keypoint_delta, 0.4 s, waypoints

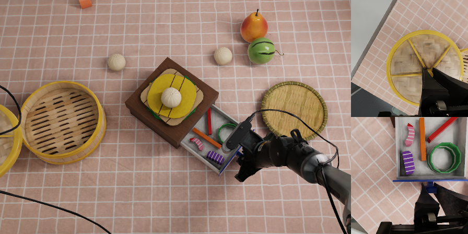R 160 913 257, -24 95 20, 63 0 78, 24. L -504 798 281, -17 95 26, 83 0 56, 15. Camera 941, -2 93 38, 100 2 0

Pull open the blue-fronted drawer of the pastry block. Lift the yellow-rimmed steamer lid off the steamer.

R501498501506500504499500495 L464528488484498500497498501
